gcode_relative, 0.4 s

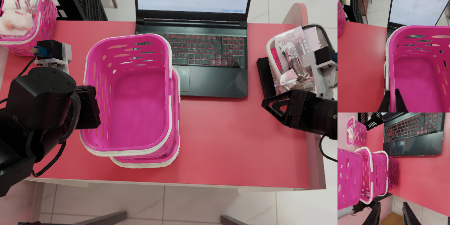R 309 -213 300, 38 61 -69, 4 -76 -65, 33. L 315 143 336, 66 -14 -73, 2 -98 21, 8. Camera 133 -35 845, 28 5 -96, 4 -100 -4

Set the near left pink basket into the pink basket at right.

T1 G91 G1 X0.0 Y0.0 Z0.0 A0.0 B0.0 C0.0 S33.8
T2 G91 G1 X2.9 Y3.0 Z-8.5 A-0.1 B-0.2 C0.2 S0.0
